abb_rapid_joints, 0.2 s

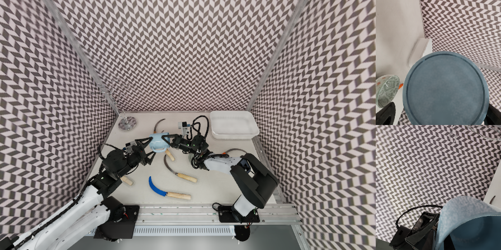R joints 41 97 47 61 -31 75, 299 69 277, 29 94 15, 37 3 -93, 9. L joints -28 45 25 9 9 -99, 274 134 237, 78 -59 -20, 27 3 96, 93. Camera -42 -58 798, 63 1 -78, 0 -100 -1
T_ROB_R: MoveAbsJ [40.9,96.7,46.8,60.8,-31.2,74.8], vmax, fine, tool0;
T_ROB_R: g_MoveTo 8.9;
T_ROB_L: MoveAbsJ [-27.5,45.4,24.8,9.4,9.1,-98.9], vmax, fine, tool0;
T_ROB_L: g_MoveTo 93.1;

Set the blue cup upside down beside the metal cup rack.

T_ROB_R: MoveAbsJ [40.8,95.8,46.9,62.4,-31.6,74.8], vmax, fine, tool0;
T_ROB_R: g_MoveTo 0.0;
T_ROB_L: MoveAbsJ [-26.5,48.7,26.1,11.8,9.8,-98.6], vmax, fine, tool0;
T_ROB_L: g_MoveTo 93.5;
